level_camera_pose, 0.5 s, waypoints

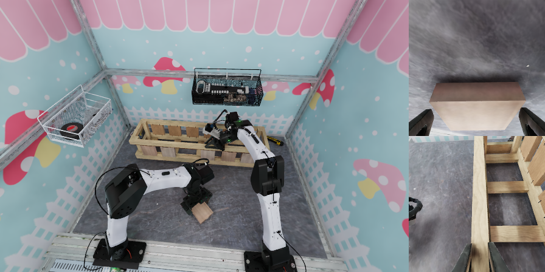R 23 645 562, -81 58 6, 8 1 100, 19. L -15 797 297, 18 96 -21, 77 -1 63, 93. Camera 824, 1 72 70, 100 -1 0
R506661391419558506508501600019 L496699324518596479577499563093

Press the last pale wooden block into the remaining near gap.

R506661391419558506508501600000 L497703325517596479578501563036
